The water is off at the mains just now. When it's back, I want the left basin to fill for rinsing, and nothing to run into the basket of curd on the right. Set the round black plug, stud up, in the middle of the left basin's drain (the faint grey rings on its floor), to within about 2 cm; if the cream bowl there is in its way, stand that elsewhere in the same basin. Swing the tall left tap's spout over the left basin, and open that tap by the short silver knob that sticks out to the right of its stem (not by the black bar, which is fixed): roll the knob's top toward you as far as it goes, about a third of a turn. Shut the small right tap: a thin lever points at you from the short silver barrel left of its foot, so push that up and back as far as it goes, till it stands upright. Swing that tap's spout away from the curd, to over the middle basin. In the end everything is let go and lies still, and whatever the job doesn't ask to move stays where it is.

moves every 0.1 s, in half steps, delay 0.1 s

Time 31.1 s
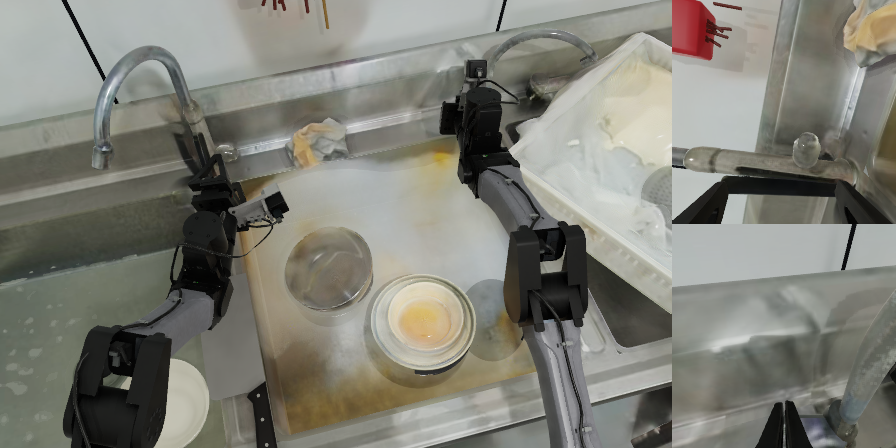C558 R561707459503526597600500497003 L451703410502501600520598499080

R500548502494500499500 L499542508489498507500
R500548502494500501500 L498538502489500507500
R500548502494500501500 L498538500489500507500
R500548502494498499500 L498538500489500507500
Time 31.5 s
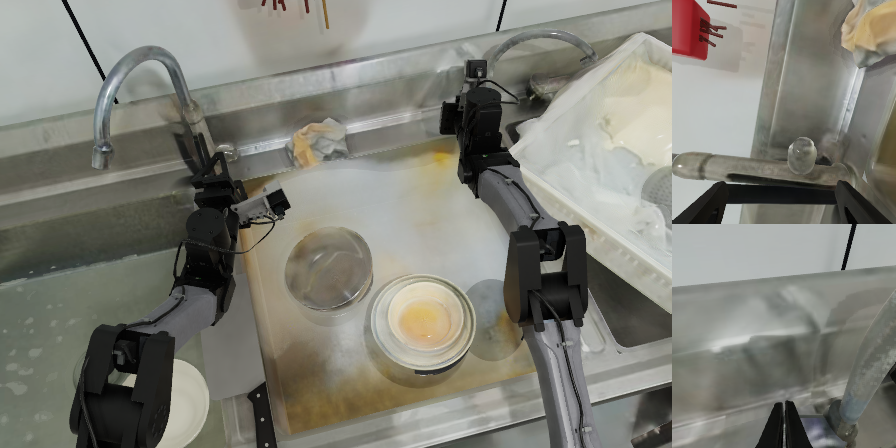C558 R561707459503526597600500497003 L451703411501501600520598499080

R500548502494500499500 L498538500489500507500
R500548502494500499500 L498538500489500507500
R500548502494500499500 L498540500489500507500
R500548502494500501500 L498538500489500507500
R500548502494500501500 L498532500491500505500
R500546500492500501500 L498520500494500503500
R500548500492500499500 L498516500494500503500
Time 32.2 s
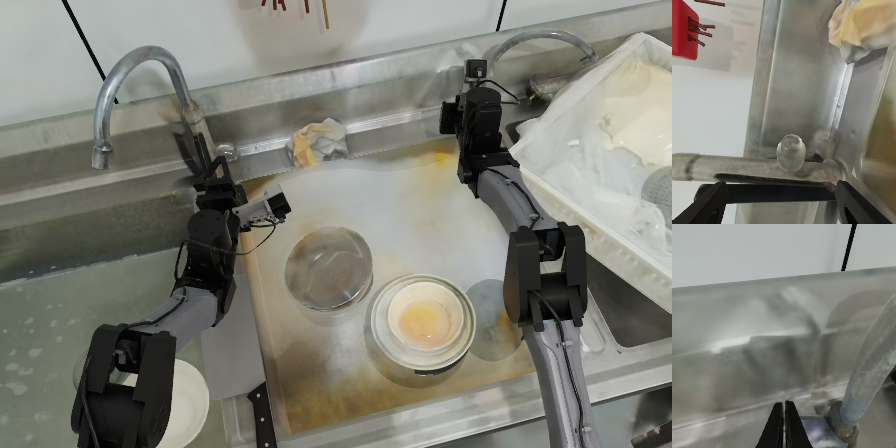C558 R561707459503525597600500497003 L451706411501504600519598496080

R500546500492500499500 L498514500494500503500
R500548500492500501500 L498514500496500503500
R500548500492498501500 L498512500
R500548500492498501500 L498510500
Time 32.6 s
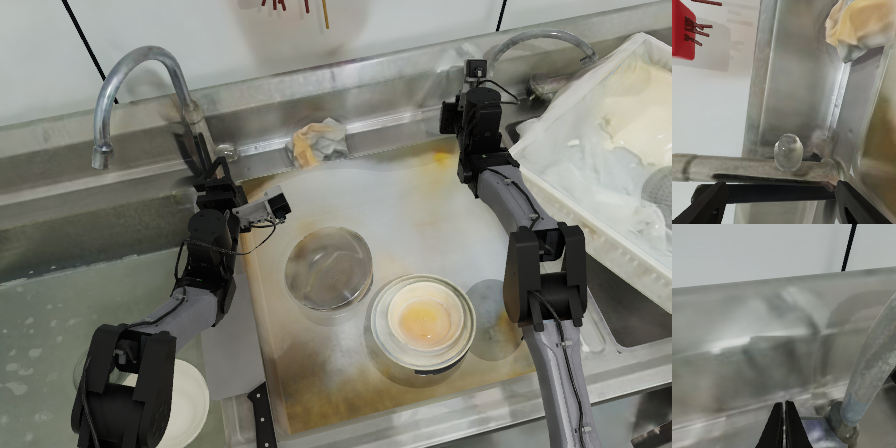C558 R561707459503525597600500497003 L451707411501505600518598495080

R500548500492500499500 L498510500
R500548500492500499500 L498510500
R500548500492500499500 L498510500
R500548498492500499500 L498510500
R500548498492500499500 L498510500
R500548498492500501500 L500508500
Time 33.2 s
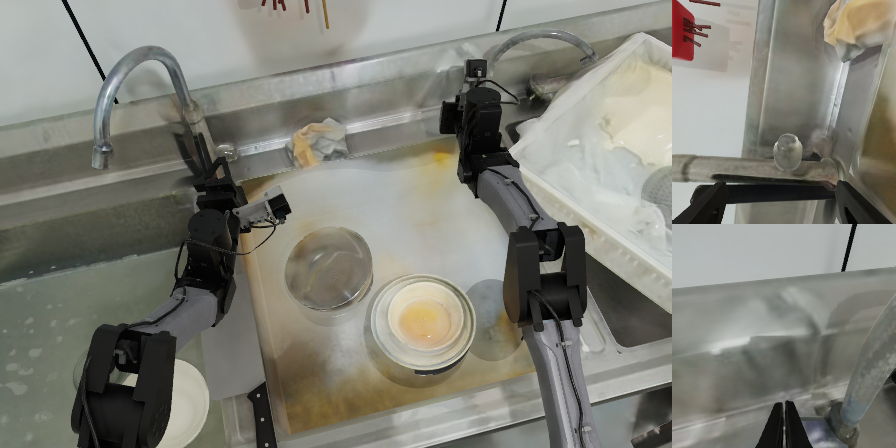C558 R561707460503525597600500497003 L451707411501505600517598495080

R500548498492500501500 L500506500
R500548498492500501500
R500548498492500499500
R500548498492500499500
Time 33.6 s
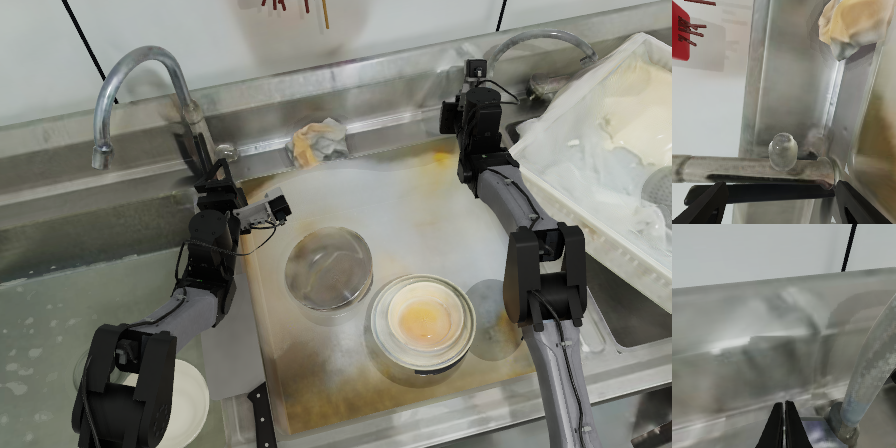C558 R561707460503525597600500497003 L451708411501506600517598494080

R500546498492500501500
R500542498490500501500 L509508509498500500511
R499538496488500500500 L518516518496498499511
R499518496490500499500 L523518527494498499506
R499496496492500499500 L528518530
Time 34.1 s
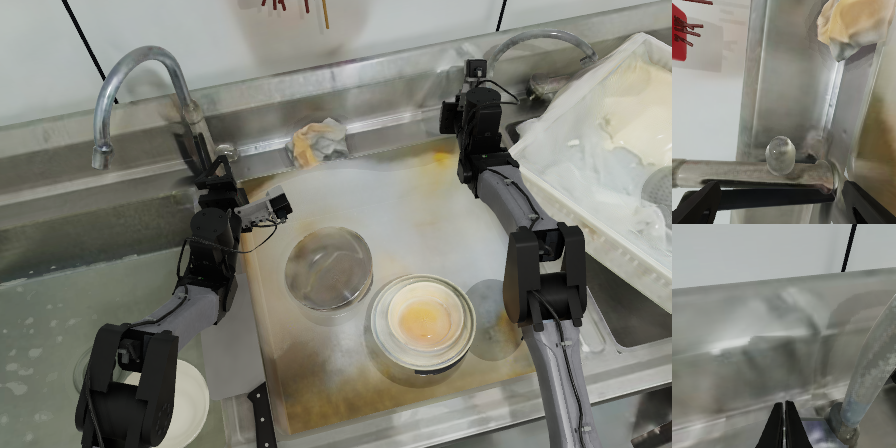C558 R561707460503525597600500497003 L453710414501507600517598493090

R498482488496500499500 L528512530
R497466479500500500500 L524506529
R497468461 L515504526498500500500
R497468449502500500500 L509502523
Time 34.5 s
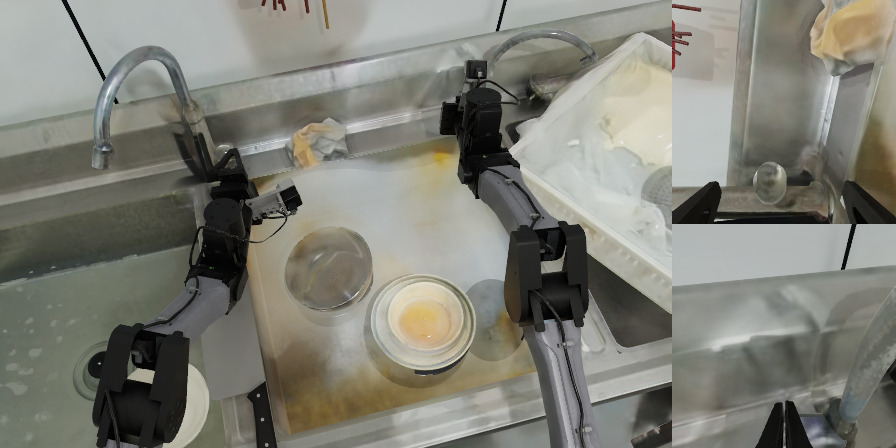C558 R561708457503527596600499498003 L456711419502507600517598493090

R499480449 L505502521
R498484457508500501500 L501502520
R495482477512500502500 L491506521
R493476491512500502500 L483508520
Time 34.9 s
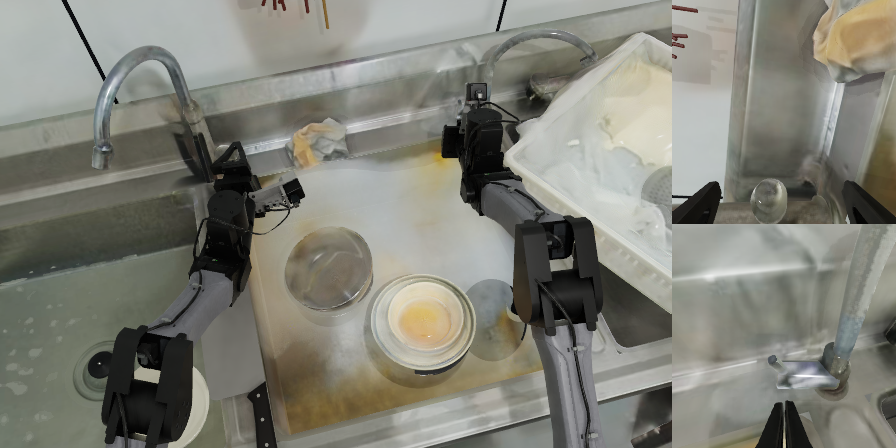C558 R562719449503535594600498498003 L457711423502507600517598493090

R493462509514500502500 L477510521
R493468519512500502500 L469512524
R495470526510500501500 L459508523498502500493
R496472534510500501500 L457504521500502500493
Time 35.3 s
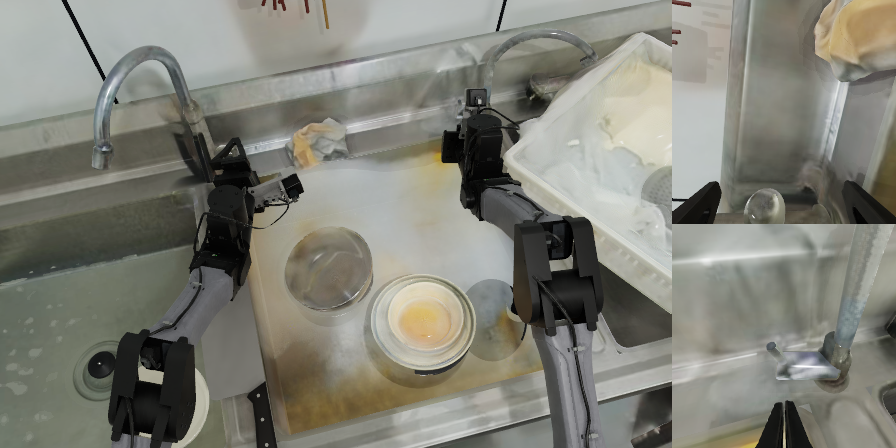C558 R562716450503531595600499498003 L454711426501506600517598494088

R497488526 L468514512496502499486
R500504518500500500500 L483516508494502501486
R501514508 L497584494469504502486
R499514504 L502644482449504503486
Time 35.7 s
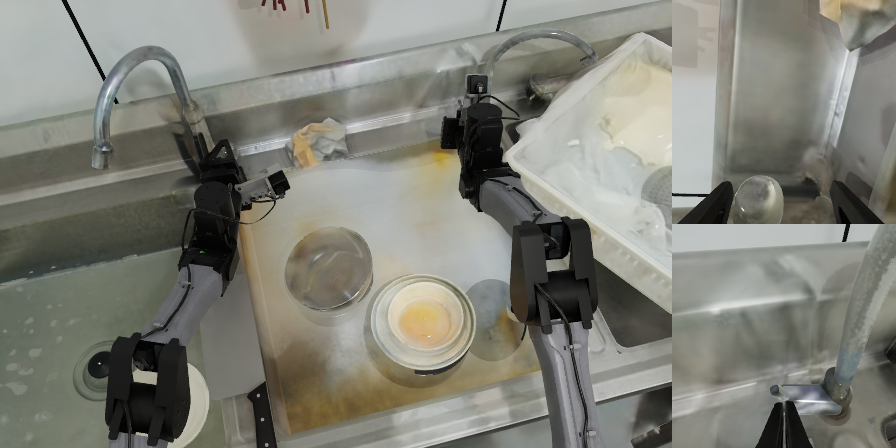C558 R561712454503527596600499498003 L449714427499509600517598491069

R498512502 L500700466431504505487
R498508502 L499764447412504507493
R498508502 L499796433406504506500
R498506502 L498824421402504505500
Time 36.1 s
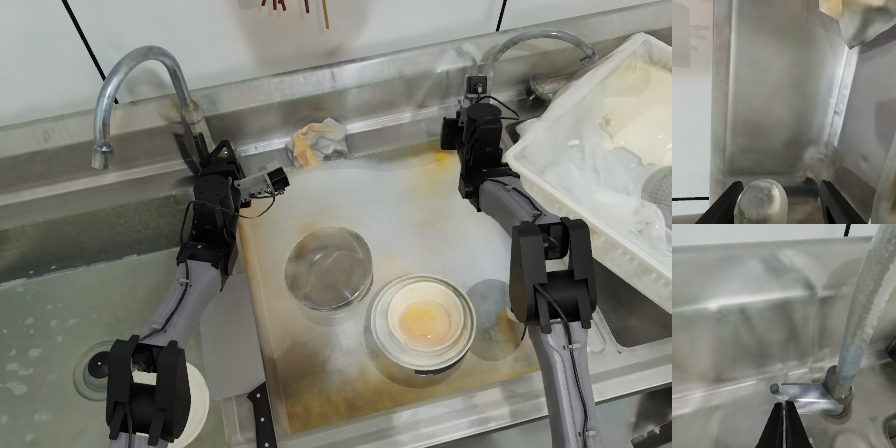C558 R561713454503528596600499498003 L449713428499513599516598488057

R496506501 L498814421408504506500
R496508501 L498806423413506505500
R498506502 L496804419415506505500
R498506502 L495798417417506505500
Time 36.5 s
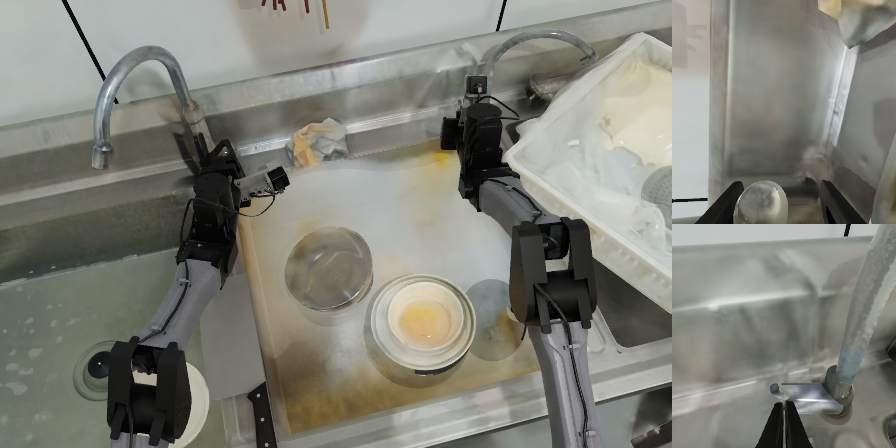C558 R561713454503528596600499498003 L449713428499512599516598488057

R498508502 L494798410415504505500
R498506502 L492798406412502507500
R498508502 L490792408415502505500
R498506502 L489786412419502505500
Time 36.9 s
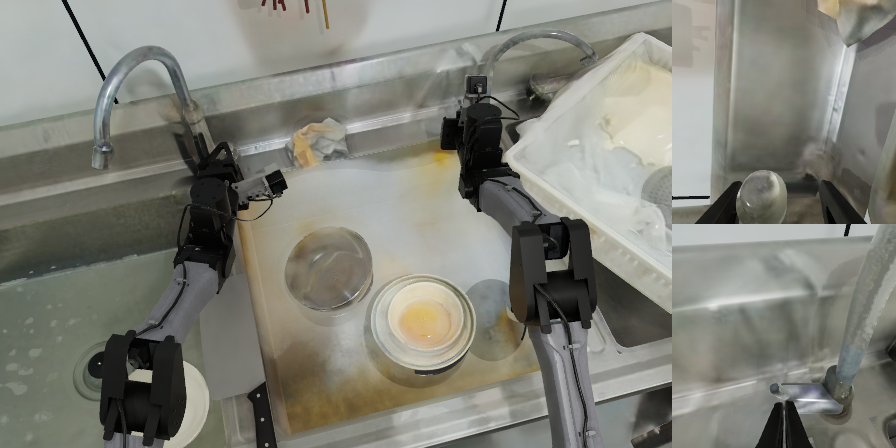C558 R561713454503528596600499498003 L448713426500512599516598488057

R498506502 L492712434445502503500
R498506502 L498638457469502502500
R498508502 L498568471488502500500
R498506502 L500506486504502499500
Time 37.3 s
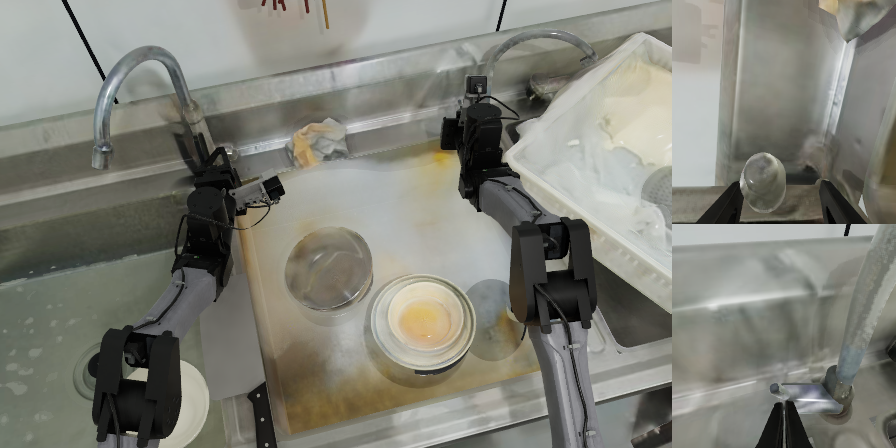C558 R561713454503528596600499498003 L447713423500506600517598494057

R497506504 L501474490506502499513
R499506504 L503444494506502499513
R500506502 L505444505504502501512
R500506502 L506446513500502500505
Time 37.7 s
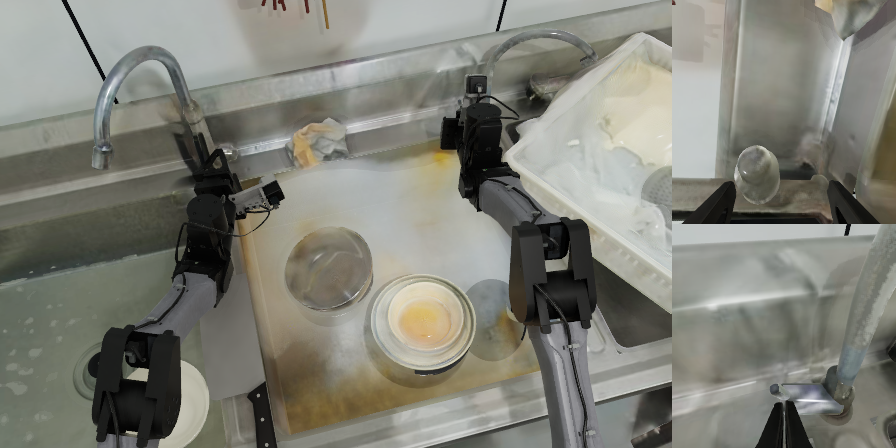C558 R561713454503528596600499498003 L447714423500506600517598495071

R498506502 L509452521
R498506502 L511460524
R498506502 L510504519494502499500
R498506502 L506560513482502502500
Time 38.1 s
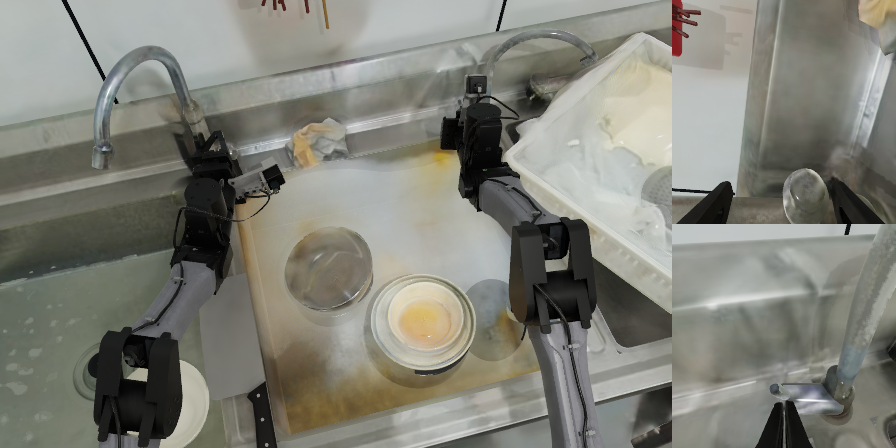C558 R561713454503528596600499498003 L448704427501502600517598498074

R498504500 L502642498457500502493
L500698486439500504493
L498722466429500505486
L495758447417500505488
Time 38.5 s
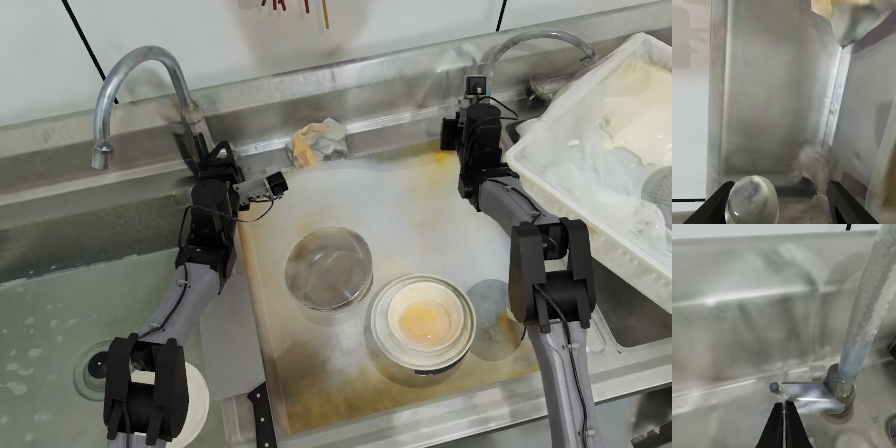C558 R561714454503529596600499498003 L448714428500512599516598489063

L493790432408500506493
L492822420402500507500
L494814423408500506500
L492804422415502505500
